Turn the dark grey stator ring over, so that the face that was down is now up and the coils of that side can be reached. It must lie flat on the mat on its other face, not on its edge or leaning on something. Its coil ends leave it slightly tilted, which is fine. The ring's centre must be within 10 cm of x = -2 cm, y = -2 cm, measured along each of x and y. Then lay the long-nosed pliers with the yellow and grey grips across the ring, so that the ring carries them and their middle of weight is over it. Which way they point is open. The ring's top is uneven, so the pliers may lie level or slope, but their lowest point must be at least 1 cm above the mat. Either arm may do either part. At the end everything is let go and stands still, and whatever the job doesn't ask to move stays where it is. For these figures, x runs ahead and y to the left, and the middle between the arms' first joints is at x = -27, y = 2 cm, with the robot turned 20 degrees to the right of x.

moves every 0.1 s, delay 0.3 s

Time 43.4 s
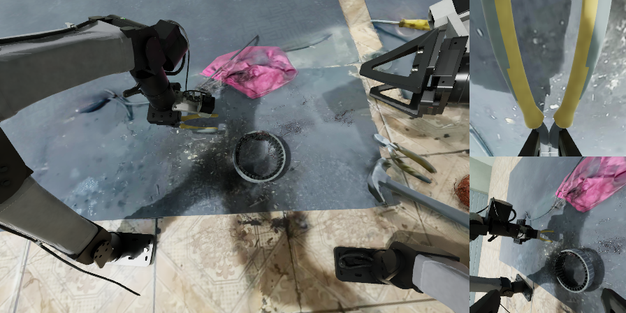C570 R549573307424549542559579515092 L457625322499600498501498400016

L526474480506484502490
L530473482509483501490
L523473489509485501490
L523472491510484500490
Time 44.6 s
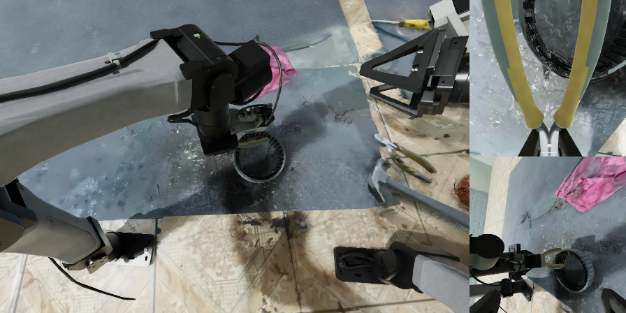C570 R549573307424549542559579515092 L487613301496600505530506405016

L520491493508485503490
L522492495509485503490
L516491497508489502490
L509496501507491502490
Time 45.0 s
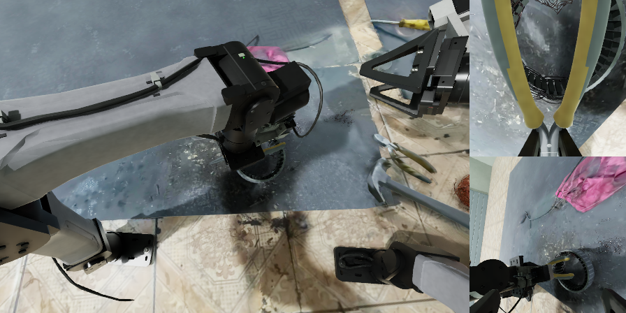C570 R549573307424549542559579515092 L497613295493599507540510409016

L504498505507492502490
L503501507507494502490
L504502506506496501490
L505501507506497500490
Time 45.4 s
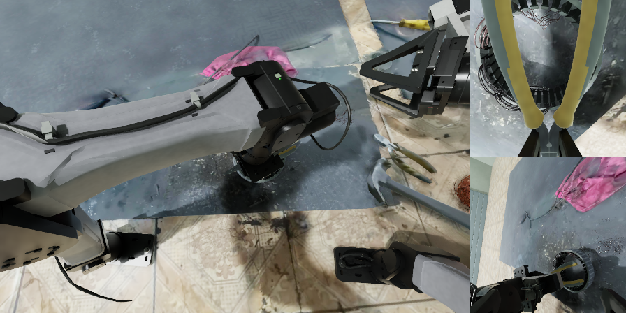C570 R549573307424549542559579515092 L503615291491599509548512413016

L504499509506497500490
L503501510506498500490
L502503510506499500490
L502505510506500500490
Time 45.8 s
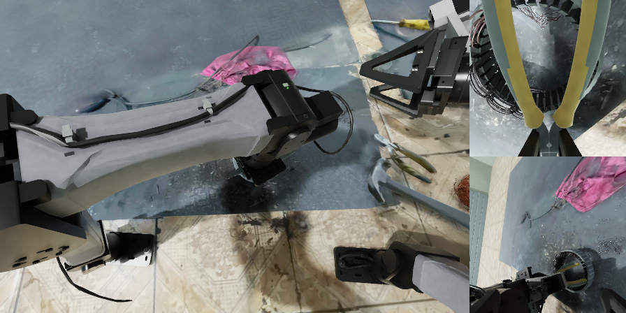C570 R549573307424549542559579515092 L503617290489599509552514415016

L501504509506500500490
L502501510506500500490
L502499510506500500490
L502497510506500500490
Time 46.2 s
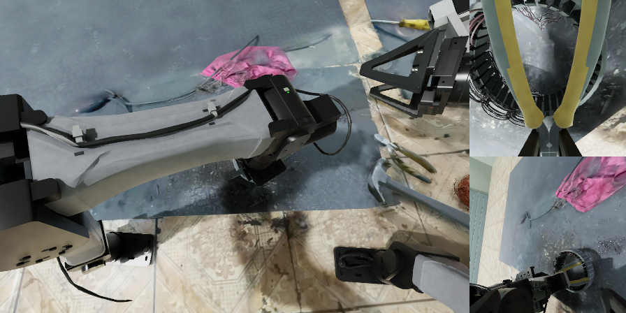C570 R549573307424549542559579515092 L503619290488599509553514416016

L502497510506500500490
L501497510506500500490
L501497509506500500490
L501497509506500500490
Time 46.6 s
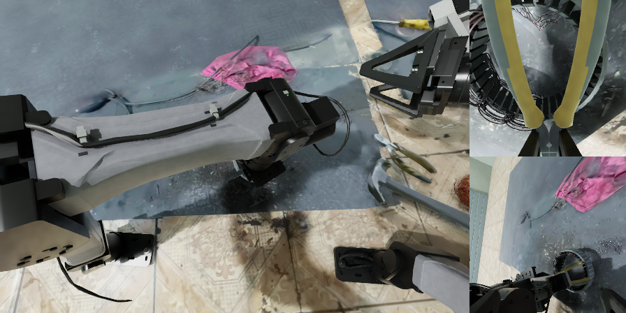C570 R549573307424549542559579515092 L504620290489599509553514416016

L501496509506500500490
L501495510506500500490
L500495510506500500490
L500495510506500500490
L500495510506500500490
L501495510506500500490
L501495510506500500490
L501495509505500500490
L501495508505500500490
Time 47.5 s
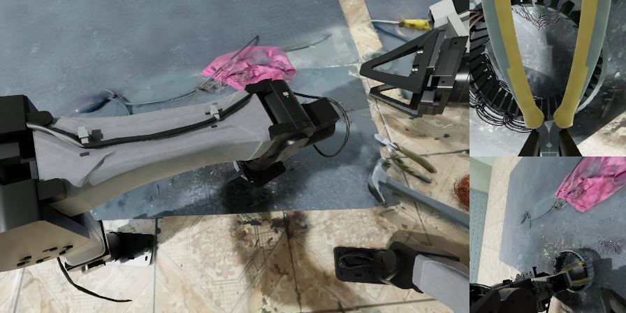C570 R549573307424549542559579515092 L504620290489599509553514416016

L501495507504500500490
L501495507504500500490
L501495507504500500490
L501495507504500500490
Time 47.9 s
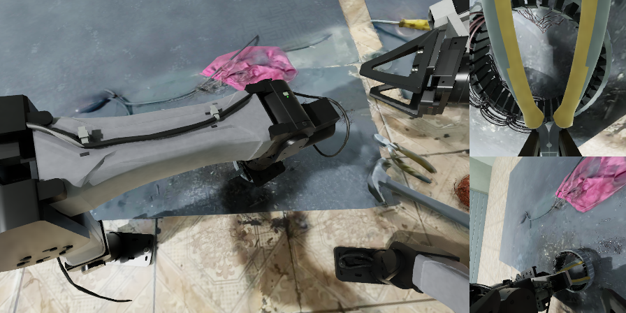C570 R549573307424549542559579515092 L504620291488599511552515416016

L501495507504500500490
L501495507504500500490
L502496506504500499490
L502496505
L503496503
L503496502
L503496502
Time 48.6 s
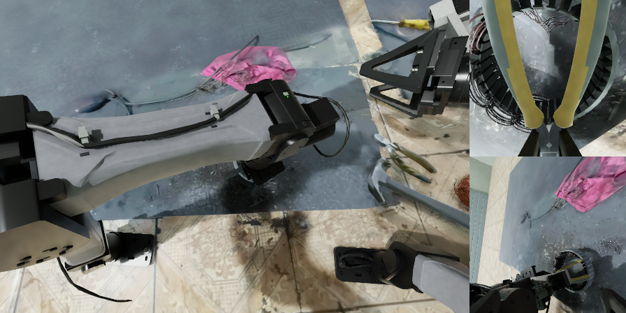C570 R549573307424549542559579515092 L503620292488598513552518417016

L503496502
L505499502501498499490
L506501502500496498490
L507502502500496498490
L509503502500495498490
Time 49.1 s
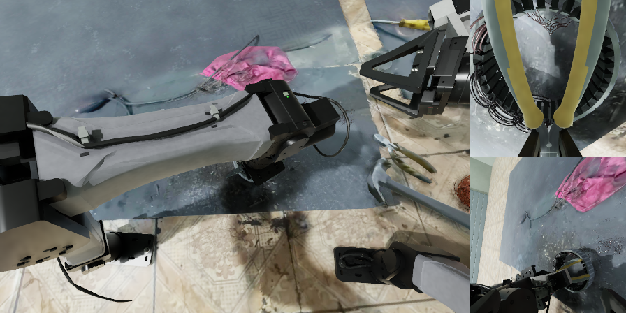C570 R549573307424549542559579515092 L503620292487598514552518417016

L510504502500495497490
L511503502500495497490
L509504502500496497490
L507505502500498497490
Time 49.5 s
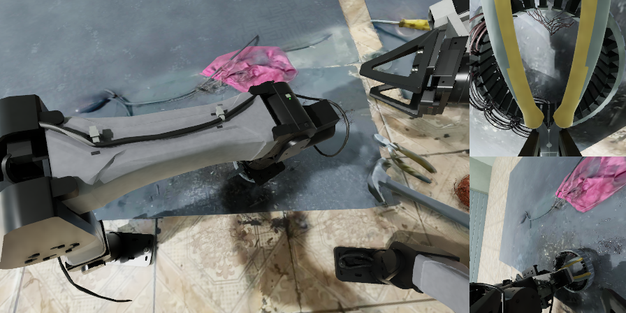C570 R549573307424549542559579516092 L503622292486598513555519419016

L506505501500499497490
L505507501
L502509501
L500511500
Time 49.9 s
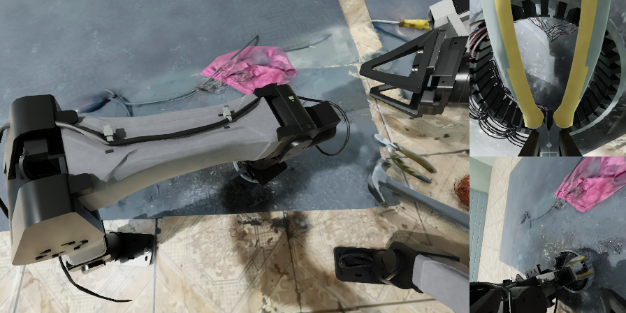C570 R549573307424549542559579516092 L504623293487598513558519421016

L499512500
L499513500
L499513501
L498513501
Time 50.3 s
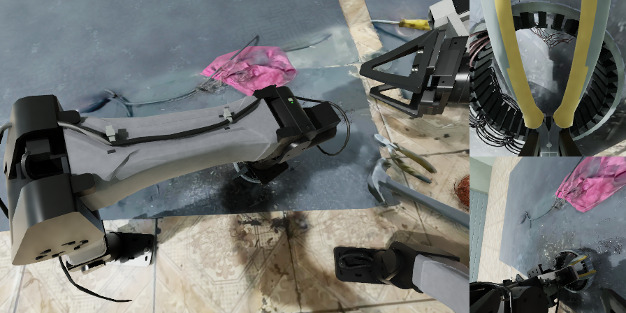C570 R549573307424549542559579516092 L505624293488598514558518421016

L497515501
L500500500500500500490
L500500500
hold
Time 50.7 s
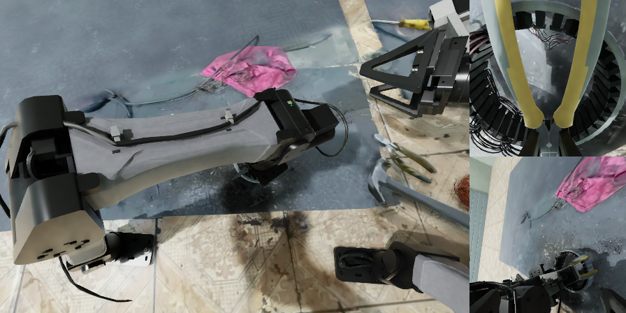C570 R549573307424549542559579516092 L505625293488598514558518421016

L501500502
L501500502500500499521
L501500502500500499521
L501500502500500499517
L500501502
hold
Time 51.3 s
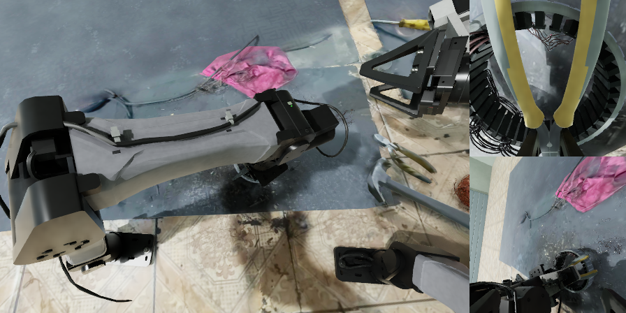C570 R549573307424549542559579516092 L506626293488598514558518421027

hold
L500496500
L500491499
L498480498
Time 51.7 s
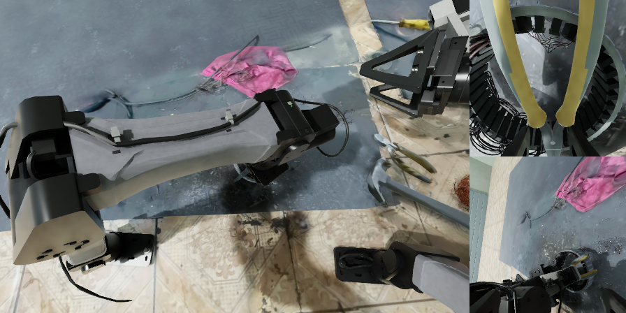C570 R549573307424549542559579516092 L506626293489598515558518421036

L496468497499500499500
L483457498497500497511
L471450497496500495511
L458445497494501492519
L447447497492502490514
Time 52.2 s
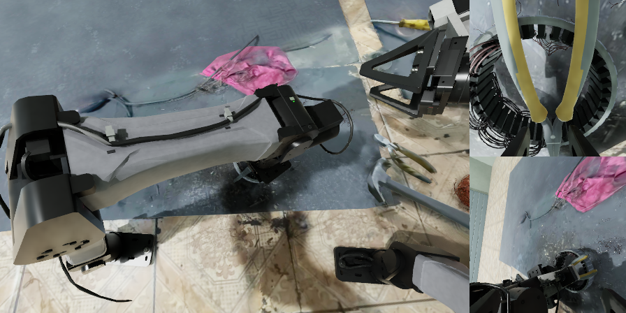C570 R549573307424549542559579516092 L507623294490598515559518421038

L445458494490503492517
L451467491489505492510
L465478488489506494509
L475485487490507495500
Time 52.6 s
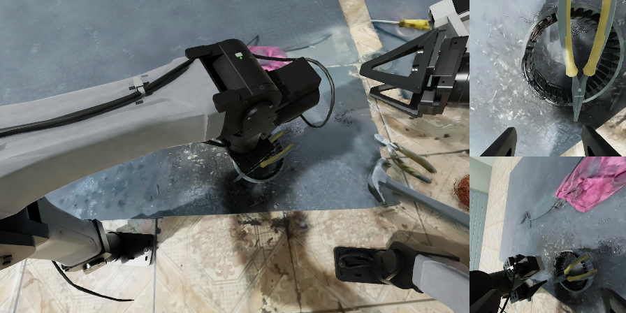C570 R549573307424549542559579516092 L496606297499599516562513423062

L486492486491506497500
L492496486492505498500
L494497486494504498500
L495496487494503498500
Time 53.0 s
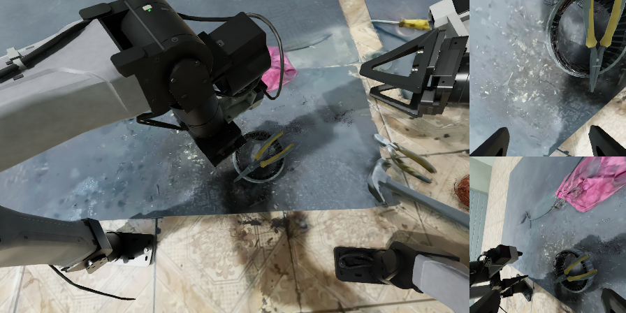C570 R549573307424549542559579516092 L486599298505599512562506422073

L495496488495503498500
L495496489495502498500
L495496489495502498500
L495496489495502498500
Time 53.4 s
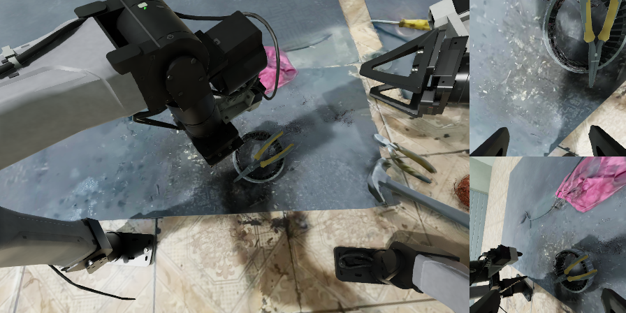C570 R549573307424549542559579516092 L486599297505599510560505420073

L495496489495502498500
L495496489495502498500
L495496489495502498500
L495496490496502498500
L497497493497501499500
L498498496
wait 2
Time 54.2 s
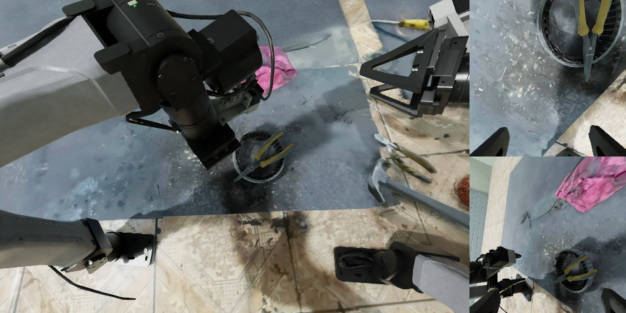C570 R549573307424549542559579516092 L485598295507600507559501419073

hold
hold
hold
hold
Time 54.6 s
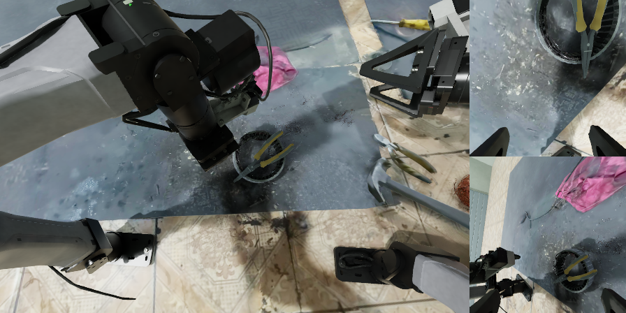C570 R549573307424549542559579516092 L484598294507600505559501419073

hold
hold
hold
hold
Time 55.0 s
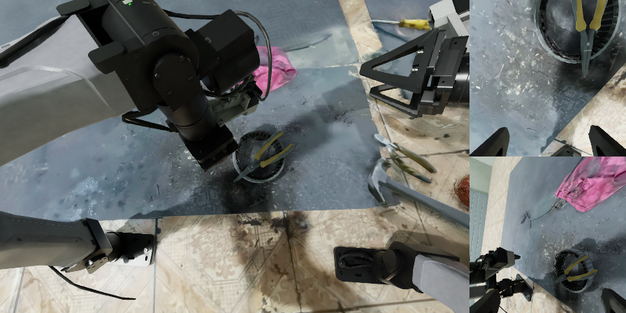C570 R549573307424549542559579516092 L484598294507600505559500419073

hold
hold
hold
hold
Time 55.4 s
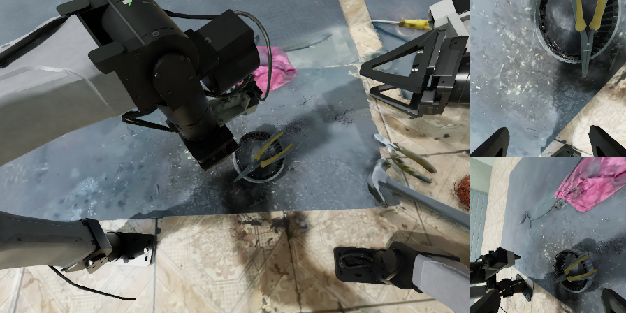C570 R549573307424549542559579516092 L484598294507600505559500419073

done
